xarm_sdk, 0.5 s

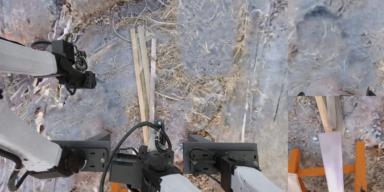R 10 -22 326, -5 -1 -100, -10 -100 1, 47. L 270 267 210, -3 0 -100, 0 -100 0, 59. Camera 156 -14 865, 9 5 -99, 0 -100 -5
right.set_servo_cartesian([10.2, -22.0, 325.7, 179.4, 2.7, -5.7])
right.set_gripper_position(438)
left.set_servo_cartesian([269.7, 267.3, 210.0, -179.9, 1.5, 0.1])
left.set_gripper_position(550)

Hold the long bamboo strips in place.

right.set_servo_cartesian([94.5, -17.5, 341.2, 181.1, 3.2, -0.3])
right.set_gripper_position(443)
left.set_servo_cartesian([269.5, 267.3, 209.8, -180.0, 1.6, 0.1])
left.set_gripper_position(555)
